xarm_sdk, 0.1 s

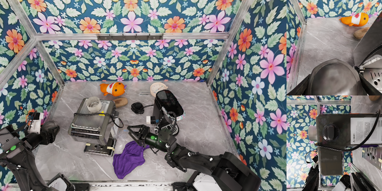R 221 -1 220, 43 90 -5, -2 -4 -100, 48. L 244 392 218, 83 -13 -54, -13 -99 3, 72. Camera -114 -62 904, 63 0 -78, -1 -100 -1
right.set_servo_cartesian([221.1, -1.1, 219.9, -92.8, -0.1, -25.4])
right.set_gripper_position(455)
left.set_servo_cartesian([244.2, 392.1, 217.9, 177.1, -56.9, -5.2])
left.set_gripper_position(678)

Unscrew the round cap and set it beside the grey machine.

right.set_servo_cartesian([202.1, -34.9, 214.3, -96.3, -3.0, -34.4])
right.set_gripper_position(465)
left.set_servo_cartesian([249.5, 384.1, 190.8, 179.1, -62.0, -14.1])
left.set_gripper_position(295)
